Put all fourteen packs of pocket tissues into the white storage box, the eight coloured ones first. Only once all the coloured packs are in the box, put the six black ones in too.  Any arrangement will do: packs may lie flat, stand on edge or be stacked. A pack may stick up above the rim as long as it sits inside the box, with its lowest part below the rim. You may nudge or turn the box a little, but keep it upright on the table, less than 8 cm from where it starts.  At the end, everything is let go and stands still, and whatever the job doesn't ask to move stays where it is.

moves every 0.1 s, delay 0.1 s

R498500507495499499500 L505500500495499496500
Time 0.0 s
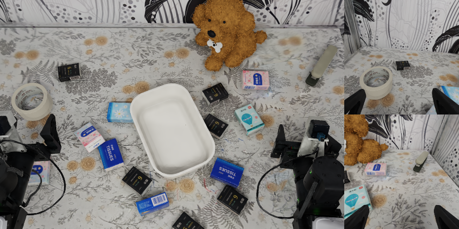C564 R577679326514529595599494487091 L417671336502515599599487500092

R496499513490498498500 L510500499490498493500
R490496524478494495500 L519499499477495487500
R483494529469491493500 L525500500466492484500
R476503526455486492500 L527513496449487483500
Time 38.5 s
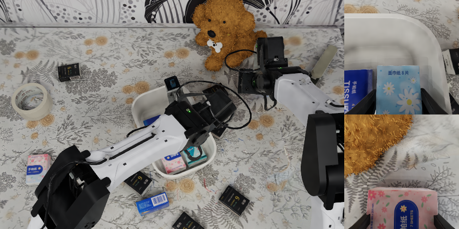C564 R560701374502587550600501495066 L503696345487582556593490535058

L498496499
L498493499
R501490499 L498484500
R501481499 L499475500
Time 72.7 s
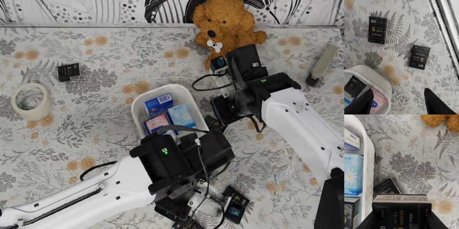C564 R531677341485592535591499542056 L505679281514599495446503416071

R463472481501510501490 L503544480497514500500
R463480483498510498490 L508539490498508498500
R466487493497508497490 L508530496498504498500
R469499499495507495490 L507523497498503498500
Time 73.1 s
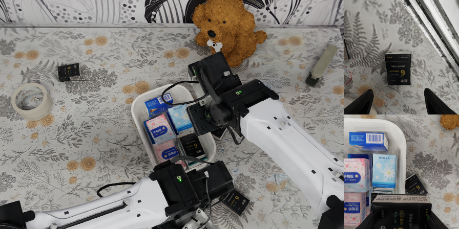C564 R516672335486593534592499540056 L505694276509599492437499423071

R481511500493506493490 L506511497498502498500
R488514500493505492490 L503503496
R495508500495504493490 L501500495
R497502502497503495490 L499499495
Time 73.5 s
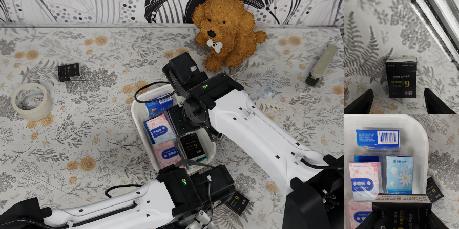C564 R510679334493597525592497538056 L507697277511599492436501423071

R499497503499503496490 L498499495
R499496503500502497490 L498499495
R499496503501502498490 L498499495
R498496504 L498498496
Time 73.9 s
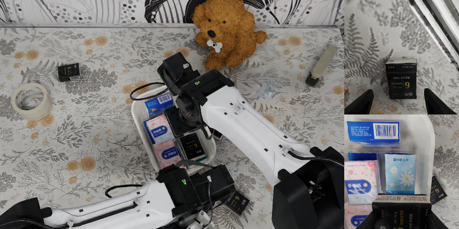C564 R510681334496598521593496538056 L507697276511599491436501424071

R498494504502502498490 L498498498
R498493504502502499490 L499498499
R498492504502502499490 L499498500
R497491505503502499490 L499498500
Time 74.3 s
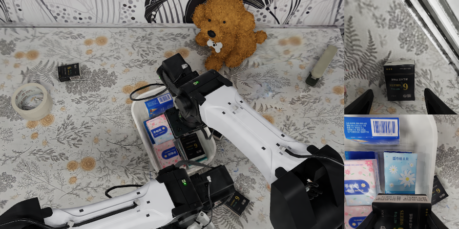C564 R510682334497598520593495537056 L507697276511599490435500424071

R497490505503502499490 L499498500
R498492504503501500490 L499498500
R500496502 L499498500
R501499501 L500498500
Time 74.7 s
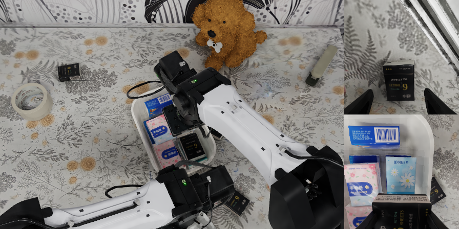C564 R509680335497597522593494537056 L507697275511599490435499424071

L500497501
L500497501
L500497501
L501497501
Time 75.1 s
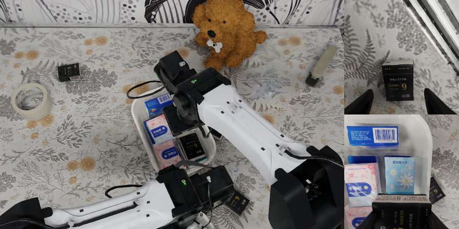C564 R510680335498597523593494536056 L506697275511599489435499424071

L501497501
R499506502 L501497501
R499514504500501500490 L501498501
R499519504 L502507500501498499500
R499523503 L502516499501497500500
R500522501 L502523498501497500500
R500517502 L504525499
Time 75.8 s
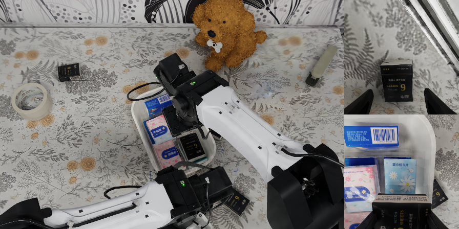C564 R509684336498597522593494536056 L505699275511599489436499423071

R499512502500501500508 L505527500
R500509502 L505529502
R501509501500500500515 L503527501500498501487
R501509500500500499515 L501525501500498502487
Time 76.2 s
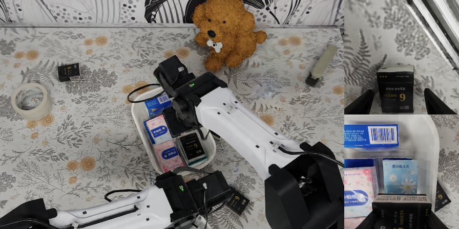C564 R509684336498597523593494535061 L507703275513599490437501423065

R501506500499500499509 L500520500500498502460
R501502500 L500517500500499502467
R500494500 L499510500499499503483
R501487500 L499502500499499503488
